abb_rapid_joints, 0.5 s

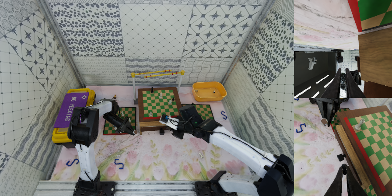R joints 35 73 54 -31 -12 -35, 267 -75 176, 37 53 -76, 91 -35 21, 8. L joints -9 118 77 -73 54 -58, 275 125 94, -36 -78 -51, 89 -45 5, 9. Camera -99 49 879, 63 -1 -78, 0 -100 1
T_ROB_R: MoveAbsJ [35.0,73.3,54.2,-31.2,-11.9,-34.5], vmax, fine, tool0;
T_ROB_R: g_MoveTo 7.9;
T_ROB_L: MoveAbsJ [-9.1,117.5,77.0,-73.0,54.3,-57.7], vmax, fine, tool0;
T_ROB_L: g_MoveTo 9.0;

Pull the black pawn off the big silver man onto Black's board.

T_ROB_R: MoveAbsJ [8.8,76.3,54.2,-39.7,-8.1,-16.1], vmax, fine, tool0;
T_ROB_R: g_MoveTo 0.0;
T_ROB_L: g_MoveTo 0.0;
